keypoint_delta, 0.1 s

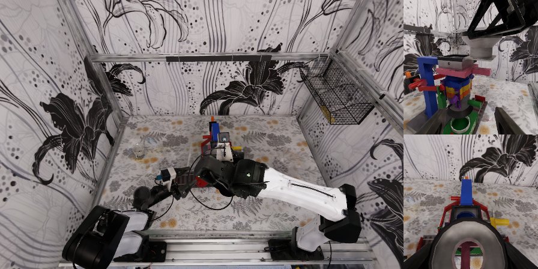R 68 572 382, -1 47 88, 100 -4 3, 84. L -50 671 351, 87 -17 46, 47 0 -88, 59. Camera 897, -1 77 64, 100 1 0

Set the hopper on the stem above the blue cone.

R501503508531501496451510496 L500500500502500496498501504
